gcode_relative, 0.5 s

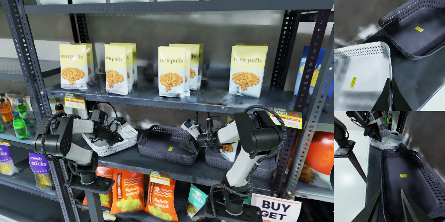R 234 -75 137, 27 87 -41, 96 -23 15, 42. L 251 269 94, 69 -37 -62, -60 -78 -20, 5. Camera -597 -207 675, 89 23 -40, 25 -97 0

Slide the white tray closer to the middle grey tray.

T1 G91 G1 X45.2 Y-43.6 Z6.1 A3.9 B4.0 C-34.1 S41.7
T2 G91 G1 X60.6 Y-40.7 Z6.2 A-0.6 B-0.8 C16.7 S0.0
